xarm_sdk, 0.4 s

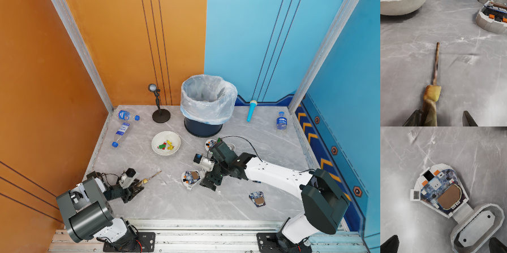R 247 -5 90, 19 51 -84, 93 -36 -1, 92. L 225 301 30, 49 -66 -57, -77 -64 8, 43. Camera -123 51 882, 63 1 -77, 1 -100 -1
right.set_servo_cartesian([246.8, -5.5, 90.0, -179.2, -33.1, 68.5])
right.set_gripper_position(844)
left.set_servo_cartesian([224.6, 301.0, 30.2, 171.8, -54.9, -43.5])
left.set_gripper_position(394)

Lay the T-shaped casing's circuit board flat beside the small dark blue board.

right.set_servo_cartesian([254.3, 23.2, 90.0, -178.6, -33.3, 105.1])
right.set_gripper_position(846)
left.set_servo_cartesian([235.5, 310.0, 107.3, 177.3, -55.6, -48.1])
left.set_gripper_position(400)
